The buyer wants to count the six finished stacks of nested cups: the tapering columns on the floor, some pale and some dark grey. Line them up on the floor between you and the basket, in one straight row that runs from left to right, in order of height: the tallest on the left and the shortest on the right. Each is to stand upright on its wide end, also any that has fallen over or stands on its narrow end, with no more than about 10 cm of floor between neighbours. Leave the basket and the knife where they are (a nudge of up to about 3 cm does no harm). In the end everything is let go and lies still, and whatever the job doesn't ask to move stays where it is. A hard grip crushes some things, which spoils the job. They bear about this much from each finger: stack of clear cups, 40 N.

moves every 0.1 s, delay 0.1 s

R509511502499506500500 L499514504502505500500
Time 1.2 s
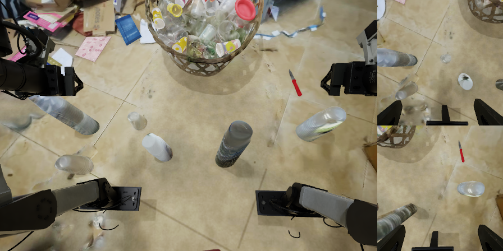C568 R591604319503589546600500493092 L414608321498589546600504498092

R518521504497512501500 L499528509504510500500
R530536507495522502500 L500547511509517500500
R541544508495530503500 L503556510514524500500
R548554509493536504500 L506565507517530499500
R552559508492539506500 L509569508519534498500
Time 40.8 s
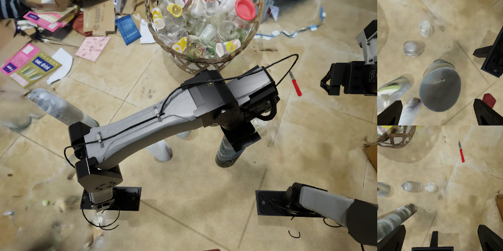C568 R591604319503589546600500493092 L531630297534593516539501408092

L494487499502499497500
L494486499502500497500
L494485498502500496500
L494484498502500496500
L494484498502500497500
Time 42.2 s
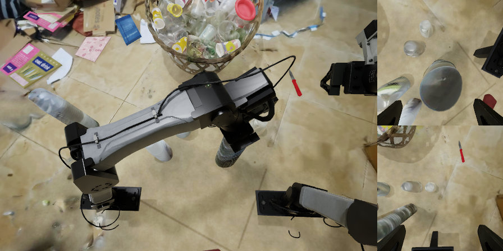C568 R591604319503589546600500493092 L530629296536592517539501408092

L499498500
hold
hold
L504509499
L509516497
L511527498
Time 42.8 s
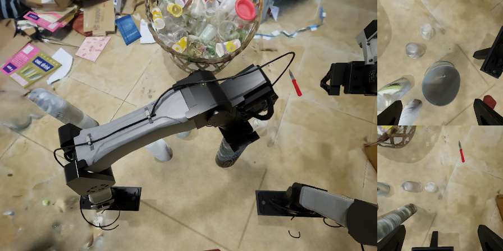C568 R591604319503589546600500493092 L531628296538591518539502408092

L510534499
L507536501
L506534501
L504532501
L504530500
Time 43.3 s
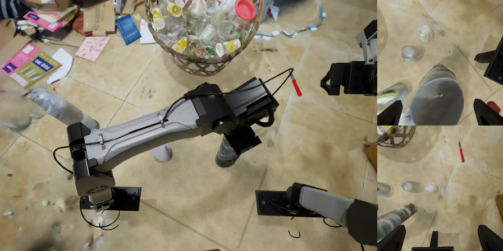C568 R591604319503589546600500493092 L534637297539590519539502408092

L503528500498500503500
L504527500
L502523500498500503500
L501519499498500503500
L501517499498500503495
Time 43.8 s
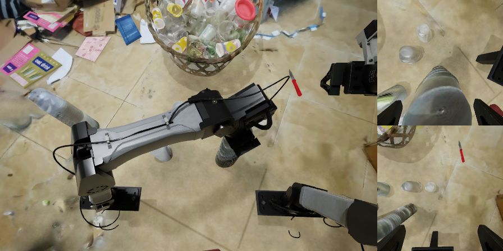C568 R591604319503589546600500493092 L535641297539590519539502408092

L502516499498500503495
L502515499499500503490
L502515499499500503490
L501515499498500503490
L501515499498500503490
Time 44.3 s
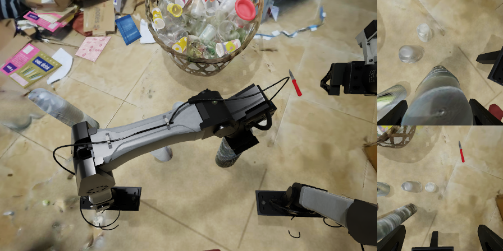C568 R591604319503589546600500493092 L535642297539590519539502408078

L502515500498500503490
L502515499498500503490
L502515499498500503490
L502515499498500503495
L502515499498500503495
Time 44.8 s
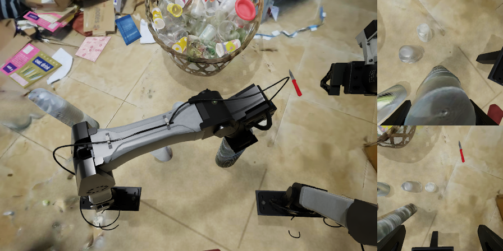C568 R591604319503589546600500493092 L535642297539590519539502408069

L502515500498500503495
L502515500498500503505
L501514500
L501514500
L501514500
L501514500
L501514500
L501514500
L501514500
L501514500
L501505500
L501496500
L500482500
L499467499500500500500
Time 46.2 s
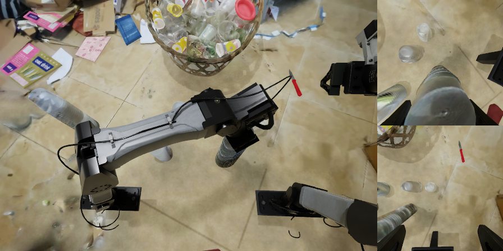C568 R591604319503589546600500493092 L535642297537591518539502408069

L491448501503500494500
L488429505506499486500
L470415508510498479500
L454400510513497473500
L439397516516495470500
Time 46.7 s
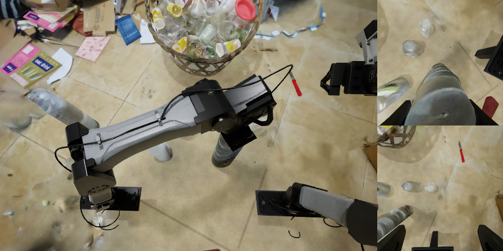C568 R591604319503589546600500493092 L529631297538590519541502409069

L433408518516495472500
L433425521514494476500
L434437523513494479500
R486505500500498500500 L435442526513493481500
R472509501501497500500 L434443526514492483500
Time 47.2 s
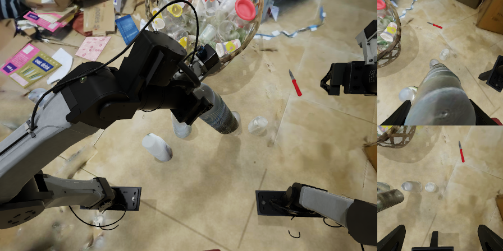C568 R591604320503589546600500493092 L504602309560569541555502417069

R451517501501495500500 L432447526514492485500
R440521498501496500500 L431453527513491488500
R433525497501497499500 L431468525510491492500
R432527497501499499500 L431480524508491496500
R433530498501500498500 L432496519503492500500
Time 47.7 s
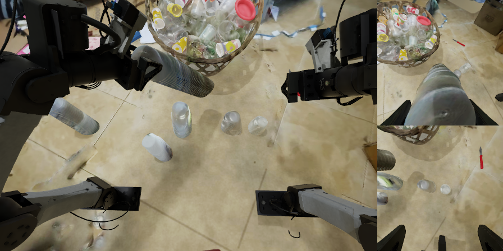C568 R565610321494587548599501511092 L473591327555557561574501433069

R434530499502501497500 L434508515500493503500
R434533500502501497500 L438519511496494506500
R433536500503501496500 L442527512494495508500
R434537499504500496500 L444537512490497509500
R434537497504500495500 L444542511488497510500
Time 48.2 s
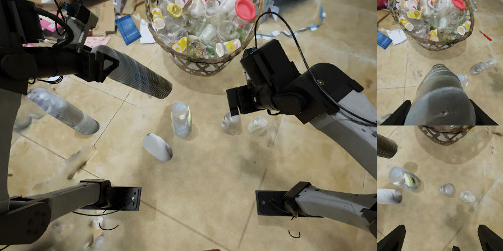C568 R532621320488586550597500524092 L443601336536568564587500450069

R436540495505499495500 L446546509486499510500
R436541493506499496500 L447547507485499511500
R438542490507499496500 L452548505486500511500
R441546486507499495500 L457547504488501511500
R442548484508499496500 L469541501492502508500
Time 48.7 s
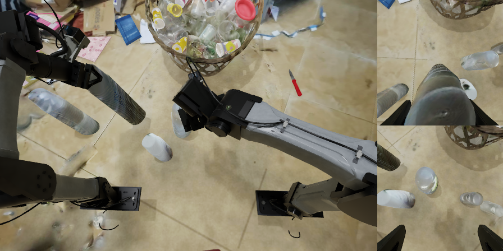C568 R500637316485583553594495533092 L420624340522587544591499458069

R443547482509499497500 L478535500495502506500
R443544480510500498500 L487526500499502504500
R441541479510500498500 L493521500501502502500
R438536480510501500500 L496515500
R437533481510501501500 L498512500
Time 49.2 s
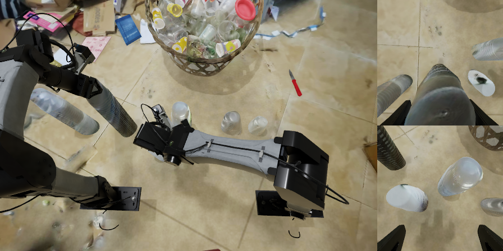C568 R474659306486581557591488540092 L413640340516592536591501458069

R447531488509501502500 L498507500
R457529494508502502500 L498510498
R473525502507502502500 L497509496
R481522507506503502500 L496509495
R489518507505502501500 L496509494497501501500
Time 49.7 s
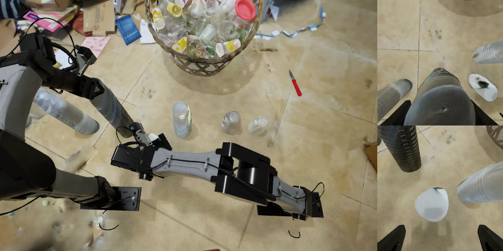C568 R455674302484577561590486542092 L413641341518590540590501457069

R492515507505502501500 L496509494497501502500
R496508505504502500500 L495509495498501502500
R498503504504502500500 L495509494498501502500
R498500504504502500500 L496509494497501502500
R499500503504502500500 L496509494497501502500
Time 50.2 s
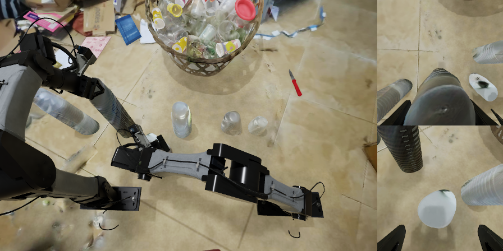C568 R453679303483577562590486541092 L413641341518590540590501457069

R499500503504502500500 L496509494
R500501503504502499500 L496509495
R500501503504502499500 L496509495
R501501503504501499500 L496509495
R502502502504501499500 L496509495
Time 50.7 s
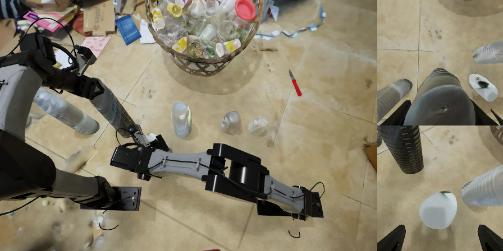C568 R452678303483576562590487541092 L413641341518590540590501457069

R502502502504501499500 L496509494
R502502502504502499500 L496509495
R503503502504502499500 L496509495
R503502503504502499500 L496509495
R503503503503502499500 L496509495
R502503502503501499500 L496509495
R502503501503501499500 L496509495
R502503501503501499500 L496509495
R502503501503501499500 L496509494
R502503501503501499500 L496509495
R502503501503501499500 L496509495
R503503502503501498500 L496509495
R504504502502501498500 L496509494
R503504501 L496509494
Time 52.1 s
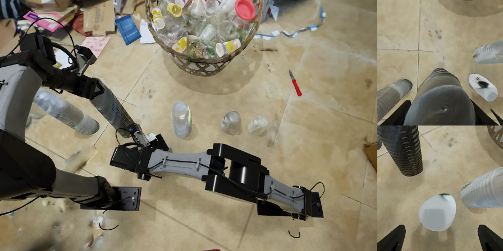C568 R452677304483575564591486540092 L413641341518590540590501457069

R503505500 L496509495
R502505500 L496509495
R501514501 L496509494498501501524
R499522503501499499500 L496509494498501501524
R499531506 L497507496498501501513
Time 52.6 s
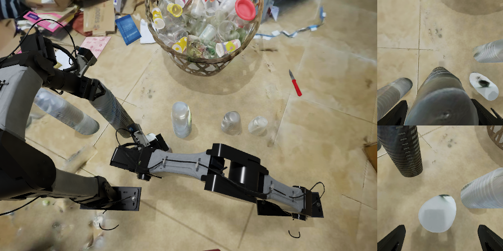C568 R451678304482574565591487540092 L413643341517591538590501457085

R502536508501499496500 L497502499
R504537508500499495500 L497501499
R505535511500499495500 L497500499
R504527512500500497500 L496490497
R503522511 L496480495
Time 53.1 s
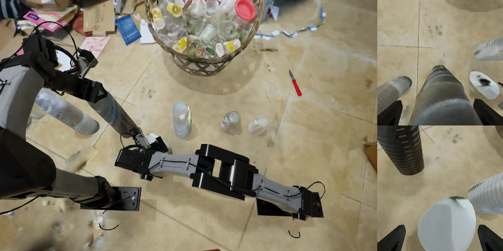C568 R450690306482574565590486541092 L413644340516592536591501458092

R502518508 L493463493
R500516506 L490448496505501502500
R500510504 L483447498506495502500
R500506504 L478452499506489502500
R498501503499500500495 L470469500505479501500
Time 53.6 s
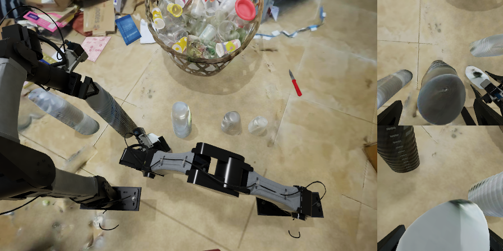C568 R451696308483574565590484541092 L410632336516593534592499460092

R498500503499500500495 L465483502504472501500
R498500503499500500490 L459489501502466500500
R498501502499500500490 L456488500502463500500
R499501502499500500490 L452487500502461500500
R499501502499500500490 L449486502502460501500
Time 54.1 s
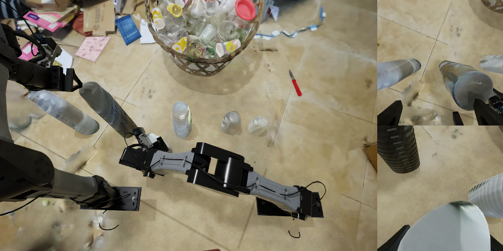C568 R450696309483574565590484541078 L397628336501592538600501495092

R499501502499500500490 L448492502502459501500
R499501502499499500490 L448496502502459501500
R499501502499499500495 L450500501502459501500
R499501502499500500495 L451501501502459501500
R499501502499500500495 L454499500503459502500
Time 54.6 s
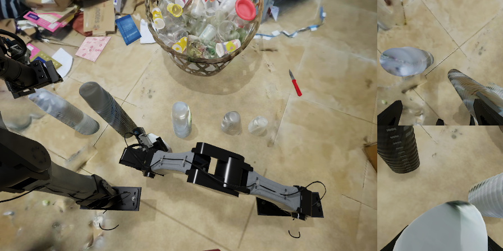C568 R450696309483574565590484541073 L380630338484593533590501543092

R499501502499500500505 L455496499503460502500
R499492502 L460499499504465502500
R499483502 L464503500504469503500
R498469502 L473509500503477503500
R497455502 L478512501502484503500
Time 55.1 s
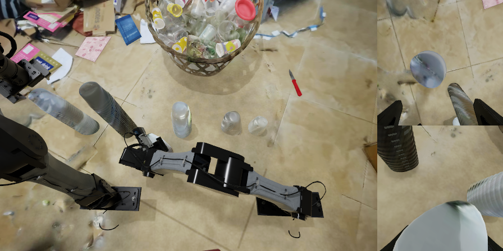C568 R451696309485575565589482541073 L367634340471593524564501577092

R502440502499497504500 L484513499501490502500
R504426502498494506500 L489517496499493500500
R523430501496487505500 L492513495498496500500
R542448498493481501500 L494507495499497500500
R562474496492472496500 L494502495
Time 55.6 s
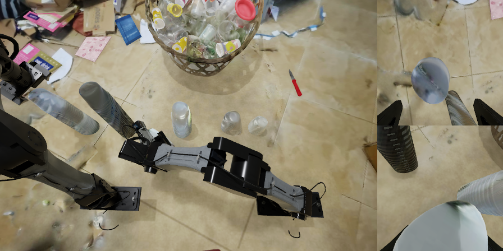C568 R458681308482577561586483547073 L363639342468592522557500582092

R570490493493465494500 L494501495
R571496495496459495500 L495500495
R565496497499455498500 L495500495
R559500504501452501500 L495500495
R555506509502449503500 L495501495
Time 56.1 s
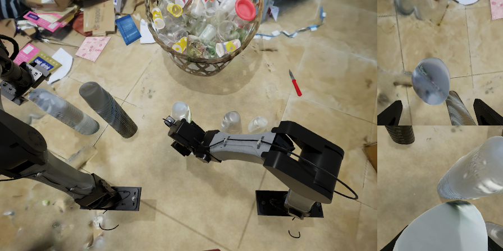C568 R489679311465581547563484576073 L363639342467592522556500583092

R545506516502447505500 L496500495
R536503520502445507500 L496500496
R516493523503446510500 L496500496
R503491526503448512500 L496500496
R489492524505456514500 L496499496
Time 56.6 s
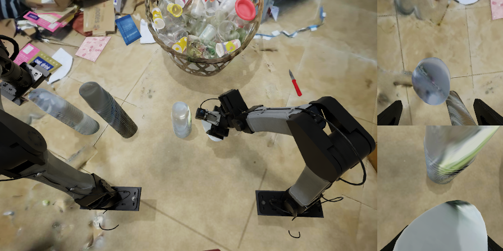C568 R514685324448583519520490597073 L363639342468592522556500583092

R484498522507464515500 L496500496
R485507508505475512500 L495500496
R488512499503484510500 L495500496
R490509496501490508500 L496500496
R491506498501494507500 L496499496
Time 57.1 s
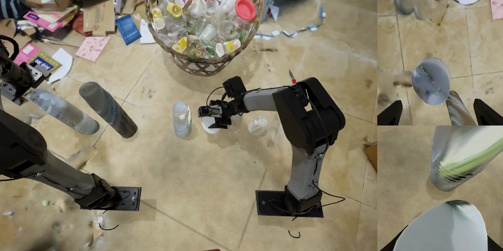C568 R513691331438578503488487598073 L363639342468592522556500583092

R493504498500496506500 L496500496
R493502499500497506500 L496500496
R494498497499497506500 L496499496
R494496497498498506500 L495500496
R494493497498498506500 L496499496
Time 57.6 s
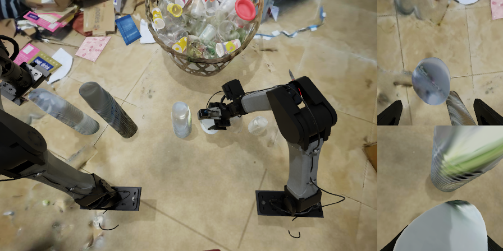C568 R513696331437578503486485598073 L363639342468592522556500583092

R494493497499498506500 L496499496
R494493497499498506500 L495499496
R495494497498498505500 L495500496
R495494496498498505500 L495499496
R495494496498498505500 L496500496
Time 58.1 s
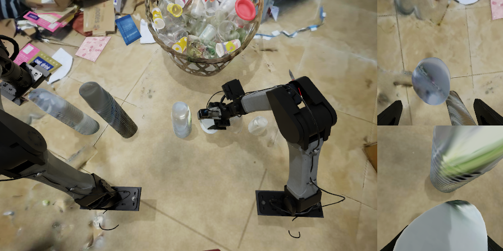C568 R512695332437577503486484598073 L363639342468592522556500583092

R495494496498498505500 L496499496
R495494496498498505500 L496499496
R495494496498498505500 L495499496
R495494496498498505500 L496499496
R496495497498498505500 L496499496
R497496498499499503500 L495499496
R498497499 L495499496
R499498499 L496499496
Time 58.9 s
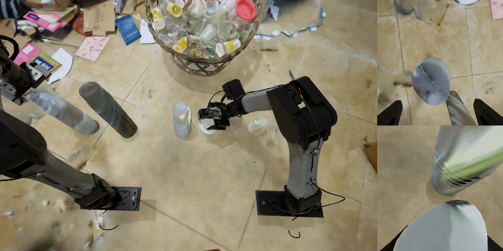C568 R512694331434575501485485598073 L363639342468592522556500583092

R499498499 L496499496
R499498499 L496499496
R499498499 L495499496
R499498499 L496499496
R499498499 L496499496
L496499496
L496499497
L497500497
L497499497
R500499500500500501520 L492507496
R500499500500500500520 L487514496
R500499500500500500512 L486524496
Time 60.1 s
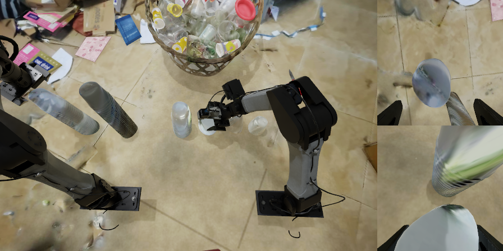C568 R511694331433574501485486598086 L362640342467592523555500583092

L489530498
L493532500497501500500
L495530500497502499500
R505490501 L495524499
R509480501 L495520498
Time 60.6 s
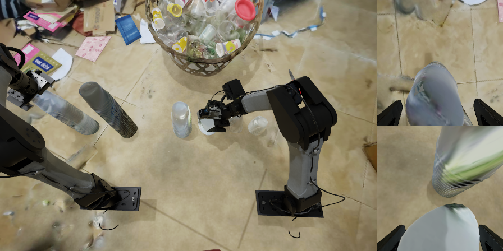C568 R511694330433574500485486598092 L358651343466591522554500584092

R516461502 L495517498
R520445506504501501500 L496516499
R528431506506508501500 L497511498
R534426505506515500500 L498507498
R536434500503519498500 L499504498499501500495
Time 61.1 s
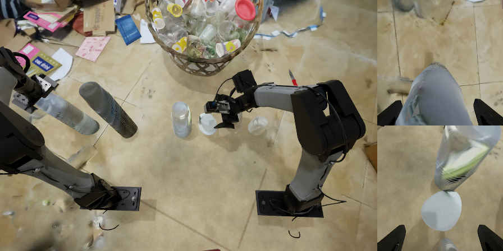C568 R519677330433575503490487599092 L357656343466592521554500584092

R535448496499522496500 L499503498499501500495
R530468495496520495500 L499503498499501500490
R527479496495519495500 L499502498499501500490
R522487498496516496500 L499502498499501500490
R519490498497513496500 L499502498499501500490
